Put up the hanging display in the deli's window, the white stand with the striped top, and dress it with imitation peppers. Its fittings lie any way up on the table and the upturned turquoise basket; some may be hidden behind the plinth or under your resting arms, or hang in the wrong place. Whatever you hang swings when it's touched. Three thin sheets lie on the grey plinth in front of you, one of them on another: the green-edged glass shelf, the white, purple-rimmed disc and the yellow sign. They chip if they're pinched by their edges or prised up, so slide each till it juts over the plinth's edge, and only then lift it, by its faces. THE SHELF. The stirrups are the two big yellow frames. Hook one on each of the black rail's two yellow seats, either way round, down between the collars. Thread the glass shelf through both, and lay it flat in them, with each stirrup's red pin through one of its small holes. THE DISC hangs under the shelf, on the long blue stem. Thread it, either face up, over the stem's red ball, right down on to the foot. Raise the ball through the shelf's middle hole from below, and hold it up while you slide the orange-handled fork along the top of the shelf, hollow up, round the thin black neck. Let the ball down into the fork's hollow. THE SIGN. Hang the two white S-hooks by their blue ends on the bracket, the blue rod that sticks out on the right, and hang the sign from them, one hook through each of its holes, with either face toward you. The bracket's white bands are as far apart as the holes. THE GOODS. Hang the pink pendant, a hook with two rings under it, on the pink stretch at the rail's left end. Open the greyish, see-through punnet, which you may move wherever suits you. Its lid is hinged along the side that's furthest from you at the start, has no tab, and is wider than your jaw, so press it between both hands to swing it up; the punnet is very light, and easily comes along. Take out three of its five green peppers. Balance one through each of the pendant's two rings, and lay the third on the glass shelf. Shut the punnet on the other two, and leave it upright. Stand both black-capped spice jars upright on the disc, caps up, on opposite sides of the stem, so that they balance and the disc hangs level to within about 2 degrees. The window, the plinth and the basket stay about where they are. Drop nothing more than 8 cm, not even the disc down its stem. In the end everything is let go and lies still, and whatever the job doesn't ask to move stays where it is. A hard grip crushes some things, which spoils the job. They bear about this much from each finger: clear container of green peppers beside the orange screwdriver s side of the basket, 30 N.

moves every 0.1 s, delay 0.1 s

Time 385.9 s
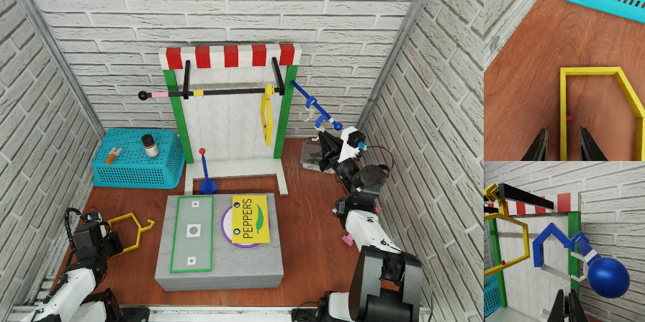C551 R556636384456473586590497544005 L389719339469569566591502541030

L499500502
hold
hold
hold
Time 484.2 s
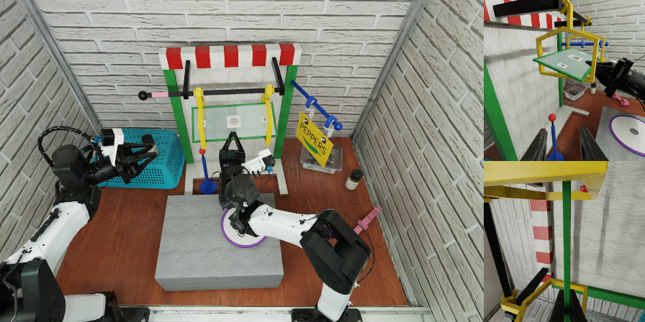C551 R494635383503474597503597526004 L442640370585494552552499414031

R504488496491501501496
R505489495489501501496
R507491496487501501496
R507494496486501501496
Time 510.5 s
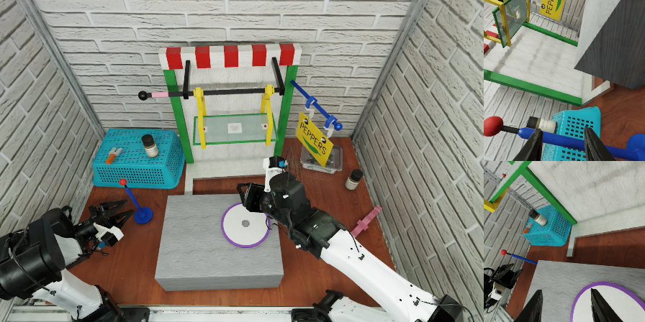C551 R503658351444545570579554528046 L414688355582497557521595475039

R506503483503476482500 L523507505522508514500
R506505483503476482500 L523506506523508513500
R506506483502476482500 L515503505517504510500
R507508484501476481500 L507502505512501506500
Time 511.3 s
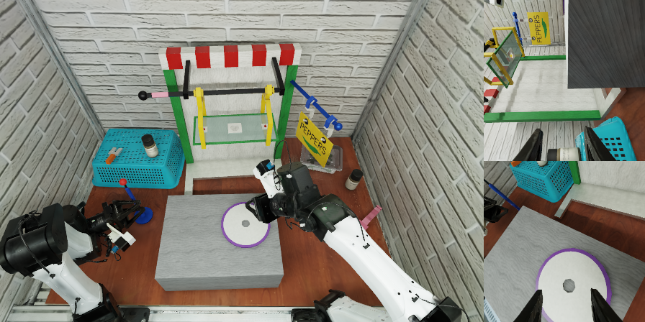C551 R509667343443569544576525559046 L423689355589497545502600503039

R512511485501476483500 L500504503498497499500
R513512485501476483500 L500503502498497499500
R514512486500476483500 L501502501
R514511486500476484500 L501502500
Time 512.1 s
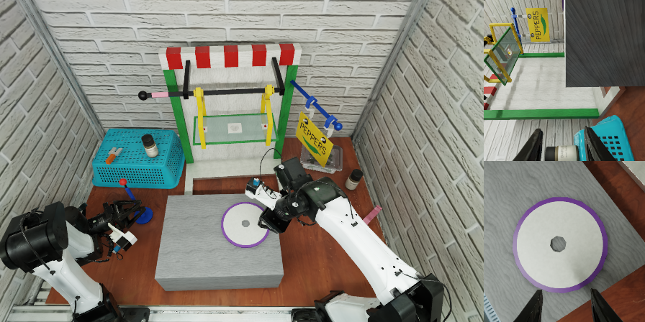C551 R517678335458589518550506587046 L423690356588497547503600502039

R513511494501485489500
R511509496501488492500
R509507497501490494500
R508509497500492494500
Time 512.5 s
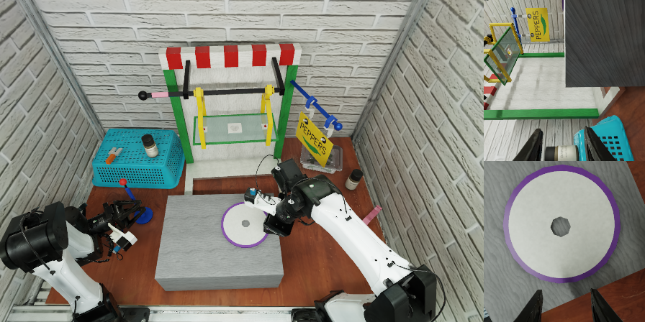C551 R521682334466593513537501593046 L423690356588497547503600501039

R508511496499493494500
R508511495498494495500
R507511495498494495500
R506511496498495495500
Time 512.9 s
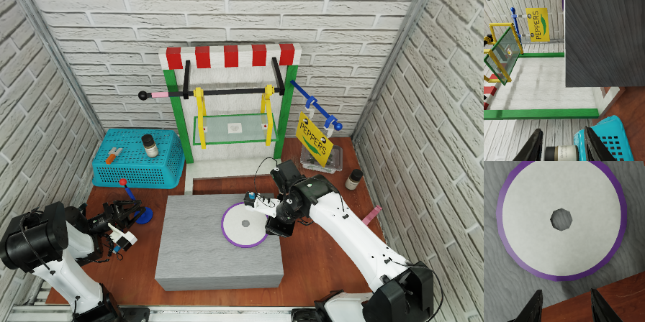C551 R522685334469595511531498595046 L423690356588497547503600501039

R506509496499496496500
R504506496499497498500
R503503497
R502501498
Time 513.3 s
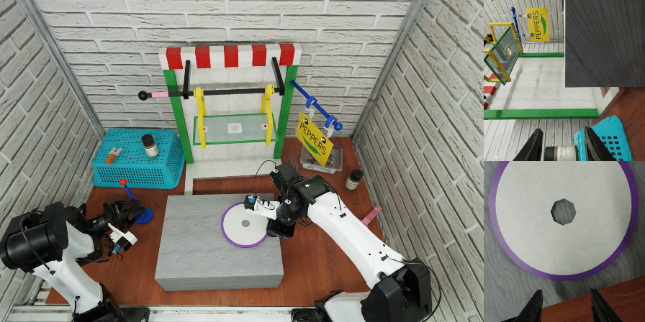C551 R524687333472596510527498596046 L423690356588497547503600501039

R502501498
R502501497
R502501498
hold
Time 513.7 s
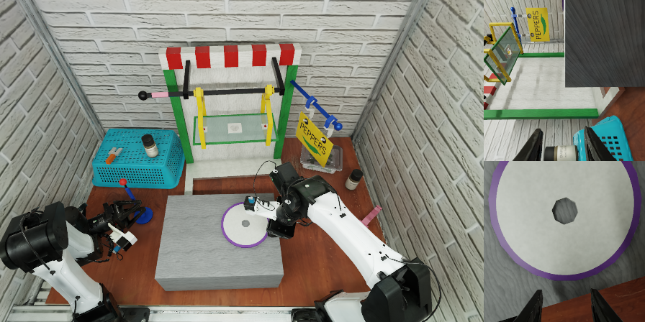C551 R524688333473596509526498596046 L423690356588497547503600501039

hold
hold
R499499498
R499499498
R499499498
R499499498
R499499499
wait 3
R500502500
R501505500
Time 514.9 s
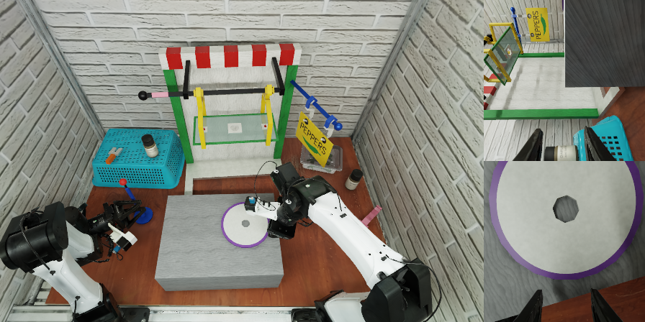C551 R524687333472596509526499596046 L423690356588497547503600501039

R501507500
R500507502500500500500
R499506504
R499505505
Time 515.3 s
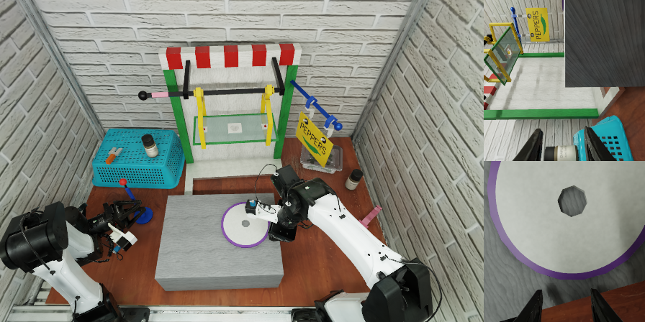C551 R525690331473596507526500596046 L423690356588497547503600501039

R499506505
R499506505
R499506505
R499506505
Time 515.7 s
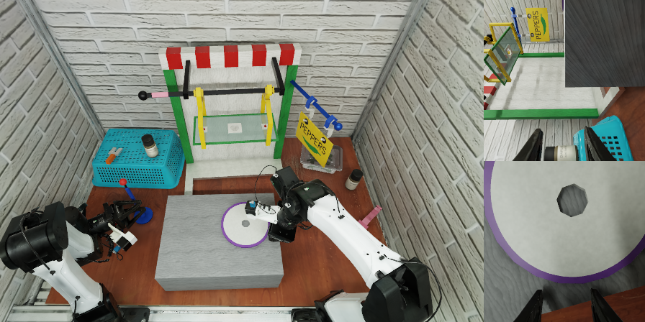C551 R525691331473596507526501596046 L423690356588497547503600501039

R499506505
R499506505
R499506505
R499506504
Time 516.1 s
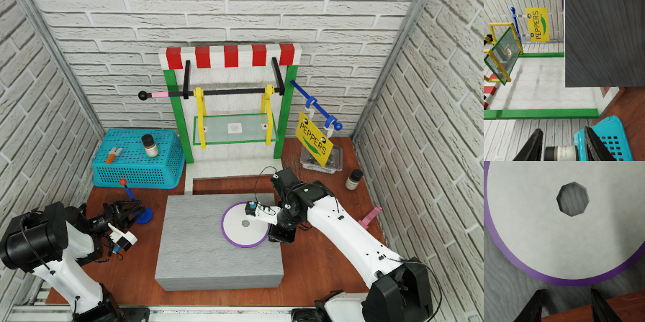C551 R525692331473596507526500596046 L423690356588497547503600501039

R499506504
R499506504
R499505504
R499506504
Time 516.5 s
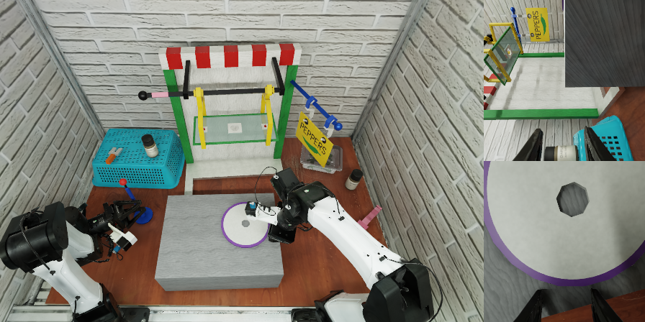C551 R525692331472596508526500596046 L423690356588497547503600501039

R499505504
R500505503
R500505502
R501505502
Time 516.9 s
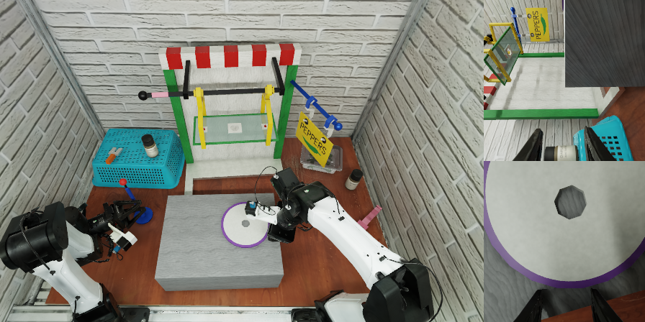C551 R524692332471595509526499596046 L423690356588497547503600501039

R501505502
R501505502
R501505501
R501505501
R501505501
R501505501
R501505501
R498505502
R495504503
R492504504
R489504506
R487504505
R500500500500500500500
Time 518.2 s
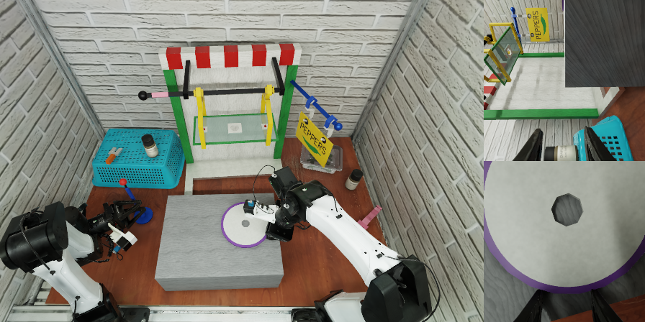C551 R523692333471595509526499596046 L423690356588497547503600501039

hold
hold
hold
hold
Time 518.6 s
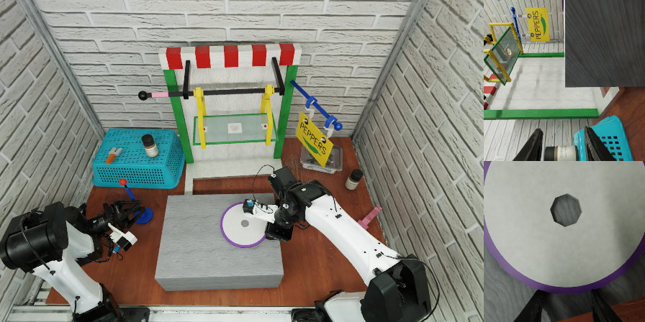C551 R522692333471595509526499596046 L423690356588497547503600501039

hold
R500500499499500498500
R499500499499500497500
R498500500499500496500
R496499502499501495500
R495499502499501494500
R494500503498501495500
R493500502498501495500
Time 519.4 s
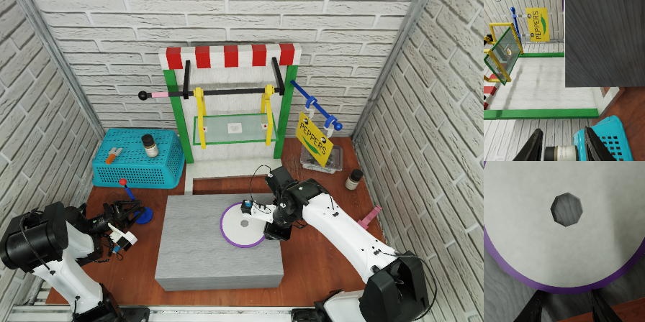C551 R522692333475597508525498597046 L423690356588497547503600501039

R492500502498502496500
R491500503498502496500
R491499503498502496500
R491499504498502496500
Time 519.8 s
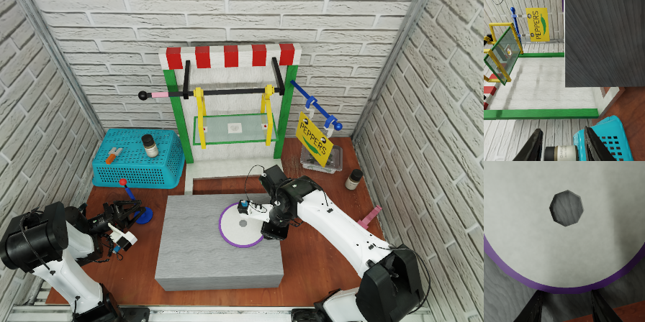C551 R521692333479598507525499597046 L423690356588497547503600501039

R490499504499501496500
R490499504499501497500
R489499504499502497500
R488499504499502497500
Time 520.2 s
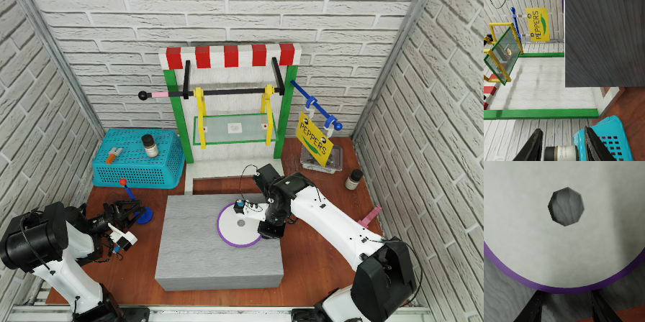C551 R520692334484599505525499597046 L423690356588497547503600501039

R488499505499502496500
R488499505499502496500
R488499505499502497500
R488499505500502497500
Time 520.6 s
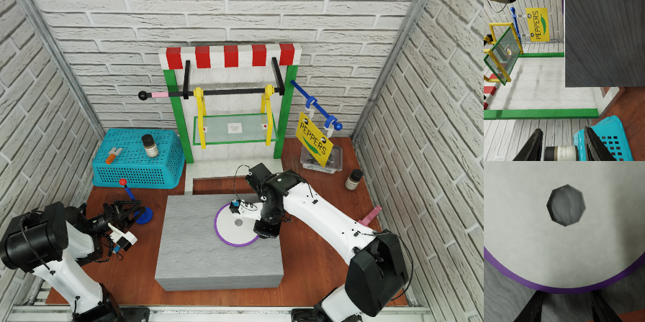C551 R518692334490599503525500597046 L423690356588497547503600501039

R487499506500501498500
R485499506500501498500
R484499507
R482499508500501499500
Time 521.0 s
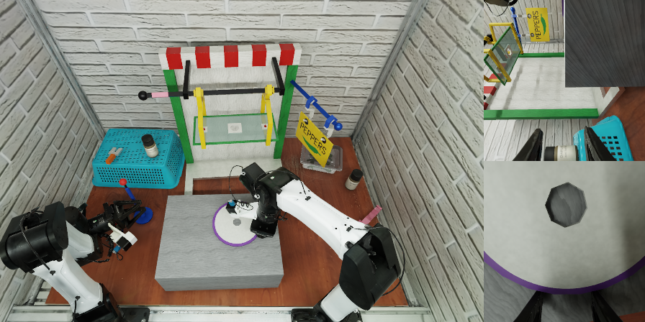C551 R517692334494600502525500597046 L423690356588497547503600501039

R480499508
R478499509
R477499509
R476499509501502502500
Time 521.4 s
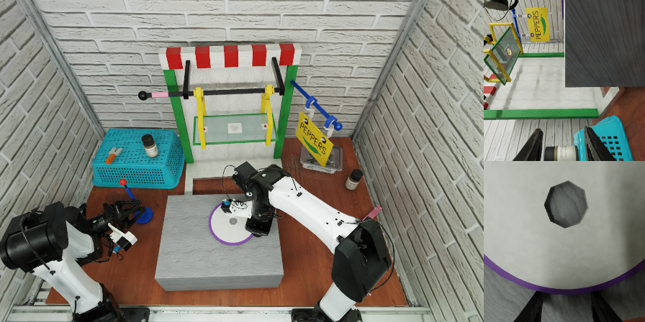C551 R514692335497600501525500597046 L423690356588497547503600501039

R475499509501502503500
R475499509501502503500
R475499509501502503500
R475499509501501504500
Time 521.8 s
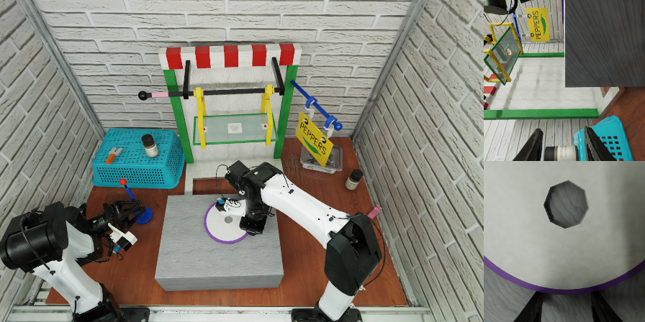C551 R510692336498600501525500597046 L423690356588497547503600501039

R475499509501501504500
R475499508502501504500
R474499509502501504500
R474499508501501504500
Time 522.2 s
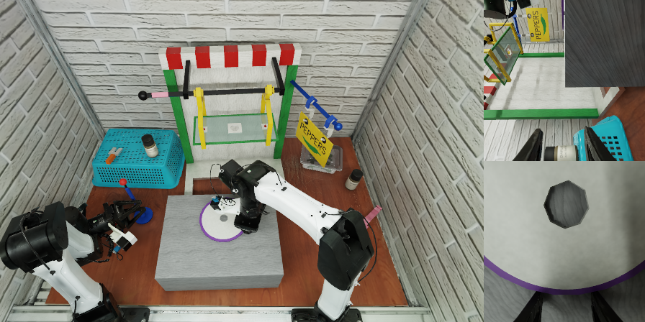C551 R506692338498600501525500597046 L423690356588497547503600501039

R475499509501502504500
R476499508501502504500
R476500508501502504500
R476500507501501503500
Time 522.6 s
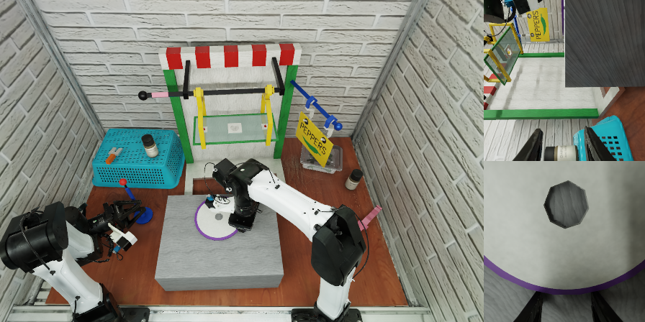C551 R503692339498600501525500597046 L423690356588497547503600501039

R476500507501501503500
R476500507501501503500
R477500507501501504500
R477500507501501504500
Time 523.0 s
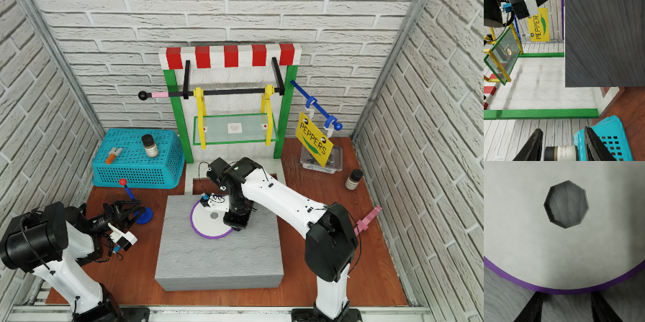C551 R499692340498600501525500597046 L423690356588497547503600501039

R478500507501502504500
R480500506501502503500
R480500506501501503500
R480500506501501503500
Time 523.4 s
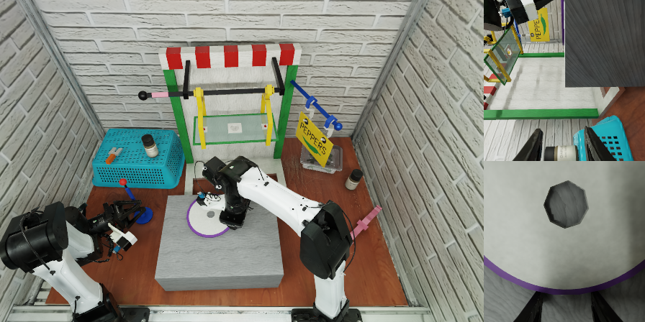C551 R497692341498600501526500597046 L423690356588497547503600501039

R482500505501501503500
R481500505501501503500
R480500505501501503500
R481500505501501503500
